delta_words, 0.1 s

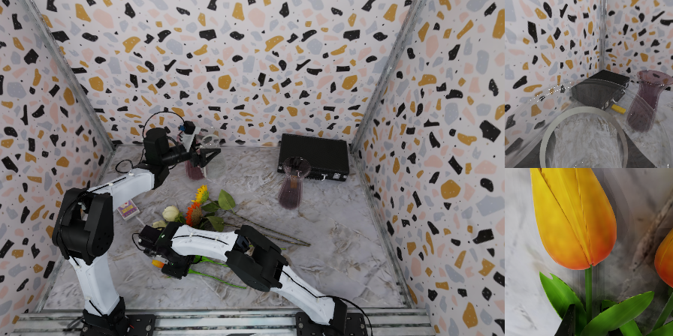R -218 874 303, -9 100 2, 29 0 96, 24. L -124 627 636, 85 9 52, 52 -1 -85, 63. Camera 888, 1 76 65, 100 -2 0

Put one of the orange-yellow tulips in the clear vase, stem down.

R up 1 tipaway 1 close 3 L right 0 tipaway 0 close 40
